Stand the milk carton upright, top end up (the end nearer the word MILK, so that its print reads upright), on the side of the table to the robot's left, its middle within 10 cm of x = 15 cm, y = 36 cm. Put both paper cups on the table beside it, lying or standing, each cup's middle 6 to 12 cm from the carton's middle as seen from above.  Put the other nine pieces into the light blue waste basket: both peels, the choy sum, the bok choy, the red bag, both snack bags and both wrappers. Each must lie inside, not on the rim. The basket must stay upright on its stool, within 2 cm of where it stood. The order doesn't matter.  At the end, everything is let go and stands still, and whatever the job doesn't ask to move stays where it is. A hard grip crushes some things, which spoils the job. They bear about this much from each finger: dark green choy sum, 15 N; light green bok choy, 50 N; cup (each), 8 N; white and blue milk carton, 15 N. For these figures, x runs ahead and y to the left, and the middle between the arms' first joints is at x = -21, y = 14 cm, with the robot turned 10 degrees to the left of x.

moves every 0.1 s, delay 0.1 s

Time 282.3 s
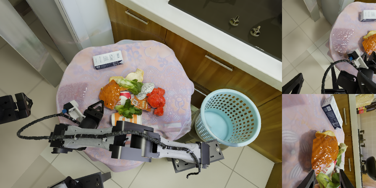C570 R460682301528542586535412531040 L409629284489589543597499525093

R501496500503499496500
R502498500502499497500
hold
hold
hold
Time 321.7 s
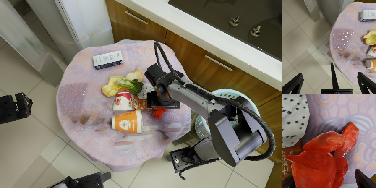C570 R522696302501600500600499500087 L409629284489589543597499525093

R499506501499499499484
R500506500499499499484
R501506500499499499484
R500505500499499499484
R500504499499499500484
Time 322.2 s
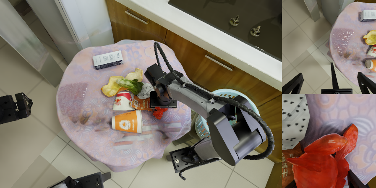C570 R522696303501600500600499500063 L409629284489589543597499525093

R500504499499499499484
R501503499499500499492
R501503499499500499492
R504495495497500498492
R507488491495500497490
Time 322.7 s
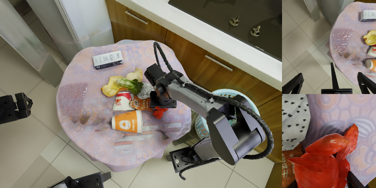C570 R522697303501600500600499501062 L409629284489589543597499525093

R509475490495499497490
R510463490495499497490
R508448495
R508438498
R505442502503501502490
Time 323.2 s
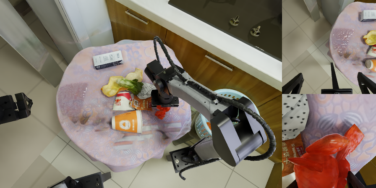C570 R524688302504600496600496502062 L409629284489589543597499525093

R503451503504501503490
R504468499503501502490
R504479498
R503486497
R502487499
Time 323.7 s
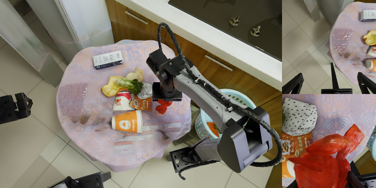C570 R524677303502600498600498502061 L409629284489589543597499525093

R502487500
R501488501
R500492501
R500496500
R500500500
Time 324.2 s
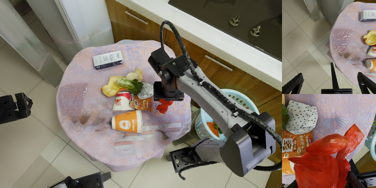C570 R524674303501600500600499501061 L409629284489589543597499525093

hold
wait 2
R511501499500498501490
R522501497500497501490
R542502492501497501490
R554504486500497502490
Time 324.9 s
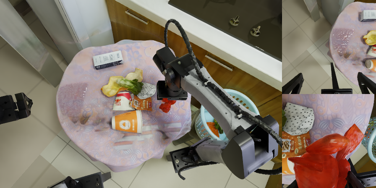C570 R529673304500600502600500500061 L409629284489589543597499525093

R565506484500497502490
R569506484500496503490
R570507483500495503490
R569507483500495503490
R568510487502495503490
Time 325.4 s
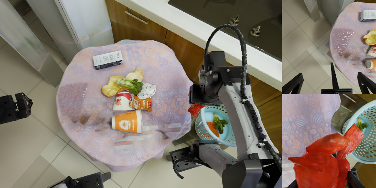C570 R559672300499600506600501490061 L409629284489589543597499525093

R569513491504496503490
R569524494506498502490
R571533499507500502490
R565548502507500500490
R561557505507499498490
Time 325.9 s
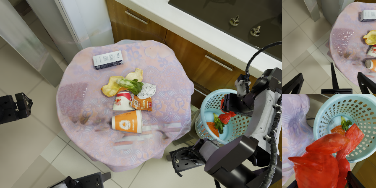C570 R590678293499600509597503478061 L409629284489589543597499525093

R546568508507498497490
R538574511507498497490
R525578513507498496490
R519580514507498496490
R512580514508498495490
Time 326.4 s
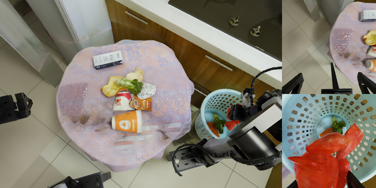C570 R605706291498600509597504475061 L409629284489589543597499525093

R510580513508499496490
R506580510507499496490
R504580509506499497490
R500573507505499499490
R497567504504500500490
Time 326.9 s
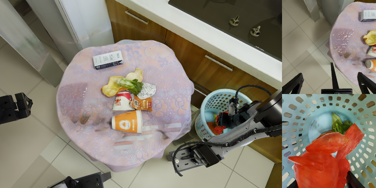C570 R604739290497600509597505476061 L409629284489589543597499525093

R498552505504500500490
R498542505504500500490
R495532503503500501490
R490527499502500503490
R488518497501500504490
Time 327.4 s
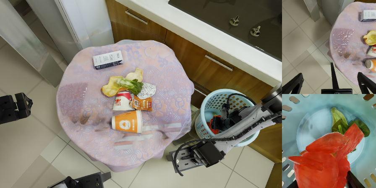C570 R605757290497600508597505476061 L409629284489589543597499525093

R487511497501500504490
R488506497501500504521
R488505497501500504521
R487505497501500504515
R486505496501500504500
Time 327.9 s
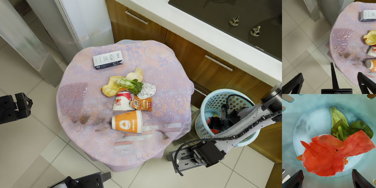C570 R605760290497600509597505476080 L409629284489589543597499525093

R487505495500500504500
R489504496500500504500
R494502498
R498500500
hold
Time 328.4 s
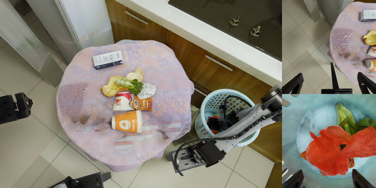C570 R602761290494599510597508476080 L409629284489589543597499525093

hold
hold
R494488494497496502500
R489475490495493504500
R488453489494489504500
R491435491494486503500
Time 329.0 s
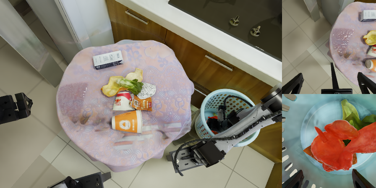C570 R599758288490599508597511479080 L409629284489589543597499525093

R493423491494483502500
R492419490493482502500
R488417487492481503500
R484418485491480504500
R486418485491481503500
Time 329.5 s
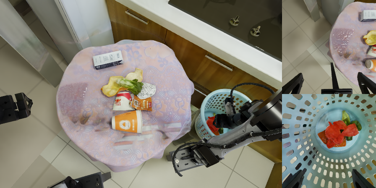C570 R600728288491599505600509496080 L409629284489589543597499525093

R489416487492481502500
R488416488492481501500
R486415489492482501500
R477418493492481500500
R470420495492480499500
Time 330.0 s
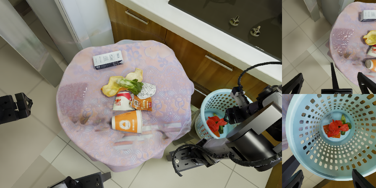C570 R601695289494600502598506518080 L409629284489589543597499525093

R456429501494478498500
R449437504496478498500
R439453511499479497493
R436464516501482497493
R431477517502484497492
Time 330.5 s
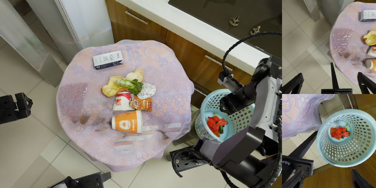C570 R583671297497600500587503549076 L409629284489589543597499525093

R430485518502486497500
R429490519503487498494
R429491521504487498500
R429493524504487499494
R427495526505486499500
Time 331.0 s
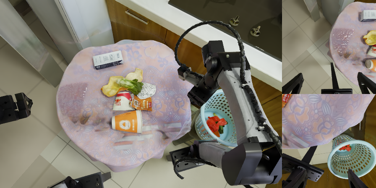C570 R552668304498600499567502575066 L409629284489589543597499525093

R427495527505485499494
R426494527506484500500
R426494527506484500494
R426494527506484501500
R426495525505483500494
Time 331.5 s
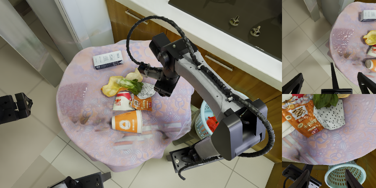C570 R521669312499600498543502590057 L409629284489589543597499525093

R427495523504482500500
R429495520503481499495
R433495518502481498500
R442495516502483498500
R451496513502485498500
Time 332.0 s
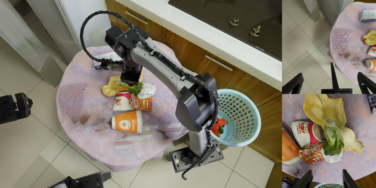C570 R490670323497600500519500598050 L409629284489589543597499525093

R465495509503489499500
R474495508503493500500
R488495503503496499500
R495495502502498499500
R500496499502498498500
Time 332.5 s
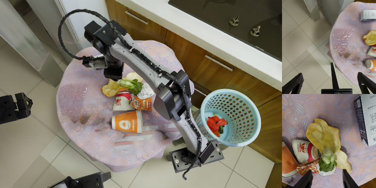C570 R476670327495600502508499600050 L409629284489589543597499525093

R499496500502498499500
R498497501503498499500
R498497501503499499500
R498497501
R498498501
